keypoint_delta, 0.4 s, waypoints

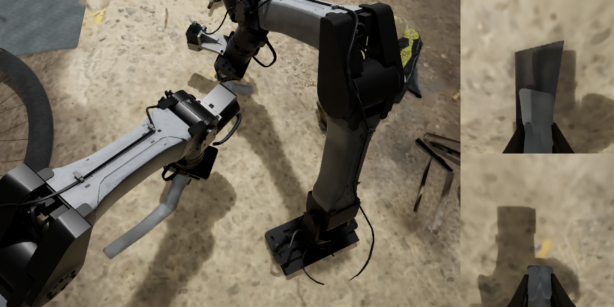R 94 681 486, -19 98 6, 35 1 94, 23. L 19 682 243, 2 100 6, 95 -1 -31, 28. Camera 715, 15 91 38, 99 -16 0

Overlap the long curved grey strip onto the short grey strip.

R500500500502500504498500495 L499504499484501494506501490
